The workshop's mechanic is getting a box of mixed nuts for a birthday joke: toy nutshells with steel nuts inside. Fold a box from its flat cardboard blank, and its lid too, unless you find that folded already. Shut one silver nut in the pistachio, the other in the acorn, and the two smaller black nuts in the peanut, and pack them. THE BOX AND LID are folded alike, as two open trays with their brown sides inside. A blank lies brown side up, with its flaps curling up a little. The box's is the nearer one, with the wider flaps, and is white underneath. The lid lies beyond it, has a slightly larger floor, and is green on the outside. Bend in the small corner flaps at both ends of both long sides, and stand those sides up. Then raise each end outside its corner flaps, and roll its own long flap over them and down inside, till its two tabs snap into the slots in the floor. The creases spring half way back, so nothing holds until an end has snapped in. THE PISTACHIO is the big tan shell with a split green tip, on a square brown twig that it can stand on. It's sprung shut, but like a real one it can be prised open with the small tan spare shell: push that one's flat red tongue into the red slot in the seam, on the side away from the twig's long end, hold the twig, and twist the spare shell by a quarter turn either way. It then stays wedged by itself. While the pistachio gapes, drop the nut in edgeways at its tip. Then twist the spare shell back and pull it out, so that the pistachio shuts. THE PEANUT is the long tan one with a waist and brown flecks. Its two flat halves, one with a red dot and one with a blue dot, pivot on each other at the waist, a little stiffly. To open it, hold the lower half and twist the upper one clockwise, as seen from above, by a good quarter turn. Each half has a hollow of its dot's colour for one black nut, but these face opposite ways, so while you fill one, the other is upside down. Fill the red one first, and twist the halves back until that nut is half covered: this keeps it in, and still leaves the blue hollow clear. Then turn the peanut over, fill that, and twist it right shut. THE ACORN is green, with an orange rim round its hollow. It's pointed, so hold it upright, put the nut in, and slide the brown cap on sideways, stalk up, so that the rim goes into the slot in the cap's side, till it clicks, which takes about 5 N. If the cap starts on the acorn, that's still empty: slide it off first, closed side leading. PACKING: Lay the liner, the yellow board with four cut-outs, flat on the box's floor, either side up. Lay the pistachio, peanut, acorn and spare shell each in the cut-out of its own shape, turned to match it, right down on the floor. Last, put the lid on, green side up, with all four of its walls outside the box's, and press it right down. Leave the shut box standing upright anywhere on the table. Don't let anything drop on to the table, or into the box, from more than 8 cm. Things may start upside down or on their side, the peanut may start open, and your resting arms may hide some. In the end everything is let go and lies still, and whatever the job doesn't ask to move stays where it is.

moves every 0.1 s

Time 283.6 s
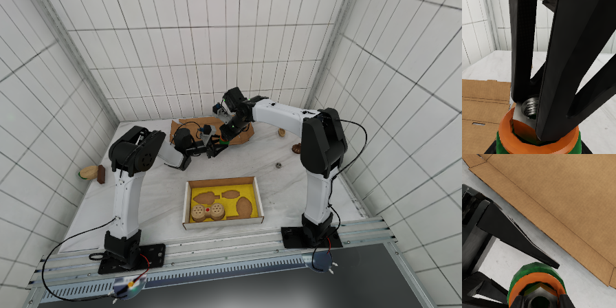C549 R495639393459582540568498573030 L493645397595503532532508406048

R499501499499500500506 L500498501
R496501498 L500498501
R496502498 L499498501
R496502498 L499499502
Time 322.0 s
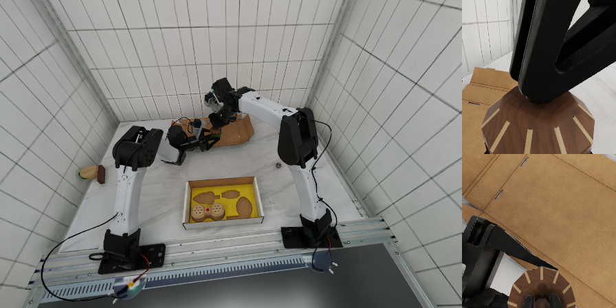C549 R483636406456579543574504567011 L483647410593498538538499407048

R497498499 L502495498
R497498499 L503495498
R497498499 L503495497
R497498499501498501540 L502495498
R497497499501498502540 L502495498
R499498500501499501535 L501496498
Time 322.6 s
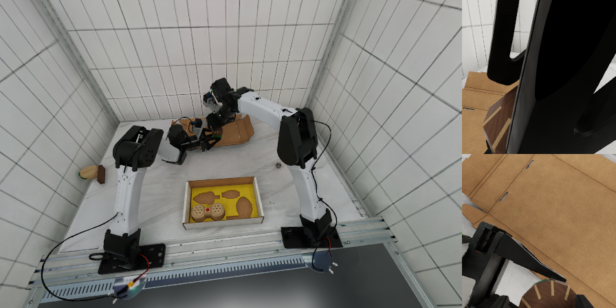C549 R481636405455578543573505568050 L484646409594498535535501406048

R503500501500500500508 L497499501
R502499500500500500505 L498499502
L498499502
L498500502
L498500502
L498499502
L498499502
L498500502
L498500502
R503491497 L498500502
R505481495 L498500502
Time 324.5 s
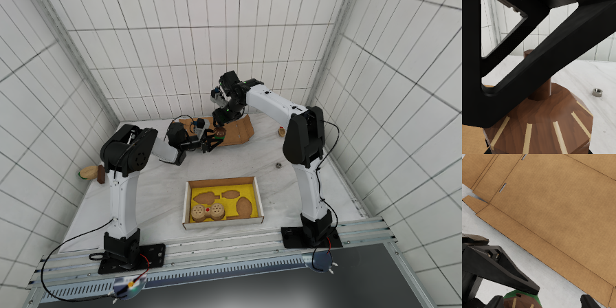C549 R489630402453581536574514565056 L488639398594504533533504406048

R580494525502521494500 L471528467481487521490
R591498537505525490500 L470530463483490523490
R603502548507530487500 L471531461485494525490
R615504558508534484500 L471532456486497525490
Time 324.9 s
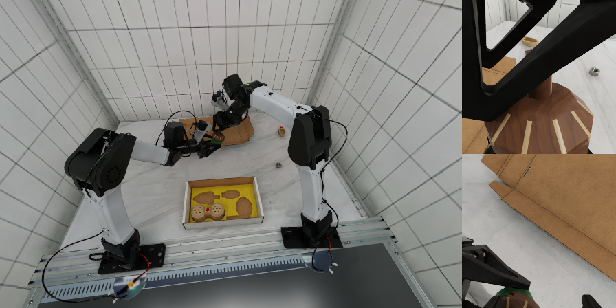C549 R488631395446580525570527566057 L484639389587527542544500410048

R626505568511537481500 L472532452486501526490
R634507575513539478500 L473533447485503525490
R626509562510536479500 L473535449483503527490
R591507532505525485500 L472543451480501531490
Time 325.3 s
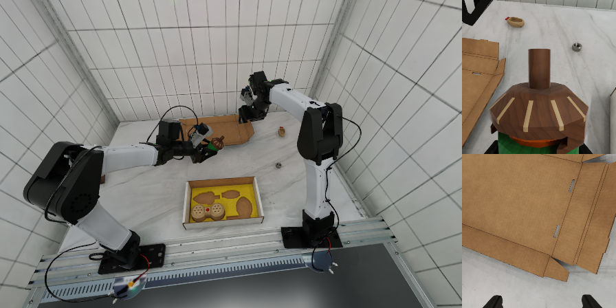C549 R517636414467584543590514542058 L482635375582543537537508407048

R569507517502519488500 L469550451478500535490
R575510517501520490500 L466546452479500537490
R586512521500522490500 L465540452481502538490
R593516522499524489500 L463537451481504538490
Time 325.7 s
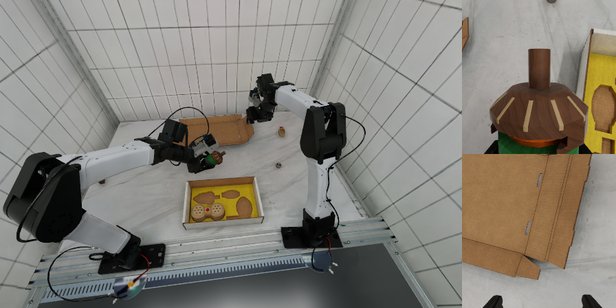C549 R528639417473585546594512533058 L481639361569568527527510404048

R592518521498524489500 L462536452482505538490
R589524519496524489500 L461536452482506538490
R585526516496523489500 L461534455483505536490
R582524514496522490500 L461532460484505534490
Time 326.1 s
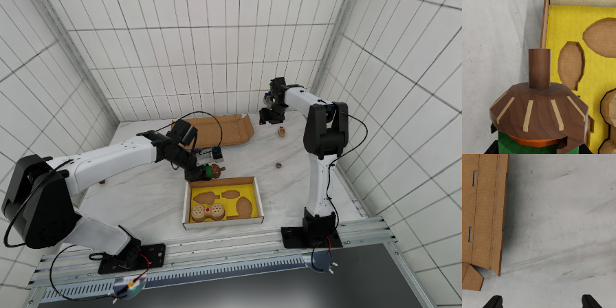C549 R544647423483588545598509518058 L479642348550586514513509401048

R576518513498520490500 L462530467486503529490
R571515511499519490500 L464529472487502526490
R564513509500517490500 L467528478487500523490
R559512508500516491500 L470525481488499521490
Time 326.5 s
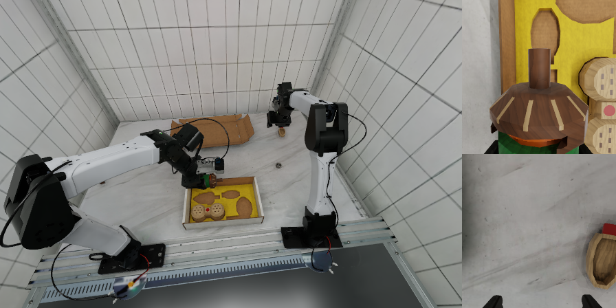C549 R554654426489589544599508508058 L476644341537593508504507400048

R554510505500514491500 L472523487489498518490
R552510503499513491500 L473525489489497516490
R548506500499512491500 L474525492489496514490
R546504499499512492500 L476524493490495513490
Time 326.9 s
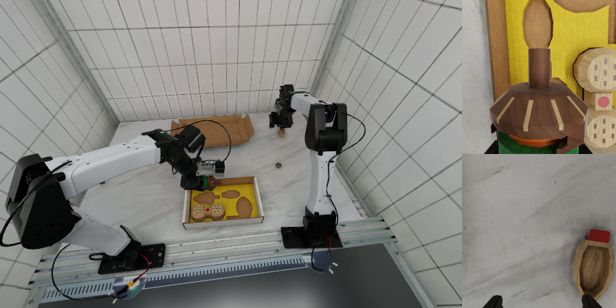C549 R557657429491589545600507505058 L475644340532594507501507400048

R544501497499511492500 L477523493490495512490
R542501496499511492500 L477522494490495512490
R542501495498511492500 L477522494490494512490
R541501495498510492500 L477522494490494511490
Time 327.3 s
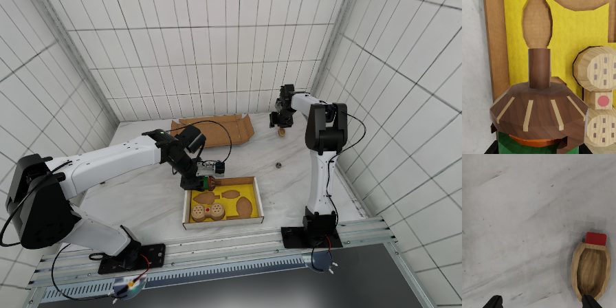C549 R558657429491589546600508504058 L475644340532595507501507400048

R541502494498510492500 L477522494490494511490
R541501494498510492500 L477522494490494511490
R541502494498510492500 L477522494490494511490
R541502494498510492500 L477522494490494511490
R541502494498510491500 L477522494490494511490
R541502494497510492500 L480520493490495510490
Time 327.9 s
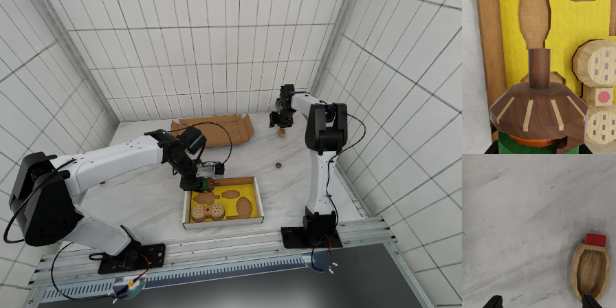C549 R558657429491588546600508504058 L473647339528596504502504400048

R541502493497510492500 L484515494492496508490
R541502493497510492500 L489509495495497505490
R541501493497510492500 L493505496497498503490
R541501493498510492500 L494504496497498502490
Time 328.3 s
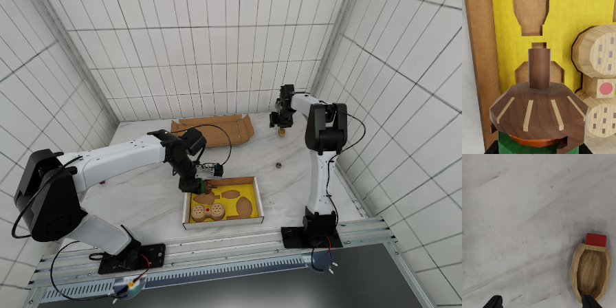C549 R558657430491588546600507504058 L471649339524597502503501400048

R541501493498510492500 L494504496497498502490
R541501493498510492500 L494504497497498502490
R541501493497510492500 L494504497497498502490
R541501493497510492500 L495504497497498502490
R537500493498509492500 L495504497497498502490
R529500493497507493500 L495504497497498501490
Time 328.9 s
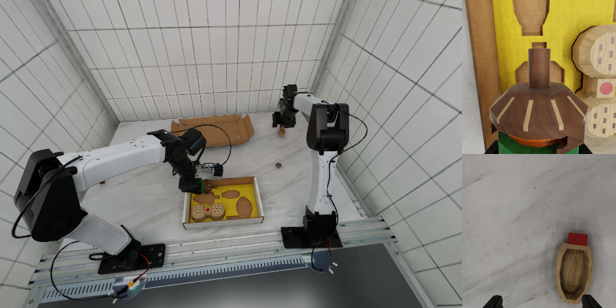C549 R562658430494589546600506501058 L471649339524597502503501400048

R526500492497507493500 L495504497498498501490
R525500493498506493500 L495504497498498501490
R525500493498506493500 L495504496497498502490
R525500493498506493500 L495504496497498502490
R524500493498506493500 L495504496497498502490
R525499493498506494500 L495504496497498502490
R525499493498506494500 L495504496497498502490
R524499493498506494500 L495504497497498502490
R524499493498506494500 L495504497497498502490
R524499493498506494500 L495504497497498502490
R524499493498506494500 L495504497498498501490
R500500500500500500500 L500500500500500500490
R500500500
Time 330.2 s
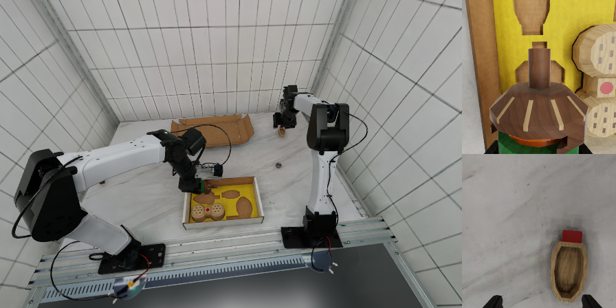C549 R563658429495589545600505500057 L471649339524597502503501400048

hold
R503499500
R503499501
R503499501
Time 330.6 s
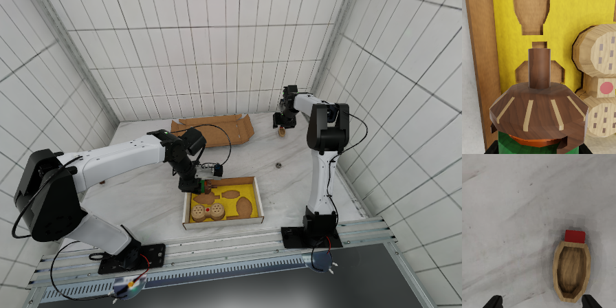C549 R562658429494589545600506501057 L471649339524597502503501400048

R503499501
R504499501 L498501498
R504499501 L496503497498499501490
R503499501 L495504497497498502490
R502499501 L496504497498498501490
R502499501 L496504498
R502499500 L497503498
R502499500 L497504498
L497504498
L497503498
L497503498
L497503498
L497503498
L497503498
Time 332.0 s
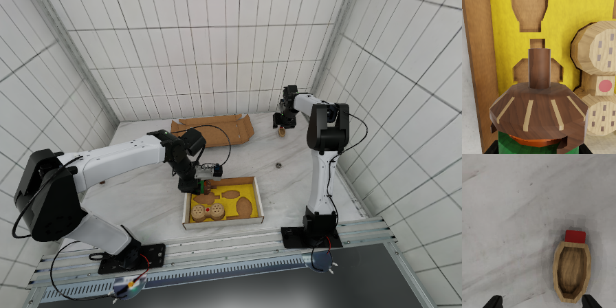C549 R562658429494589545600506501057 L470650338523597501504500400048

L497503498
hold
hold
hold
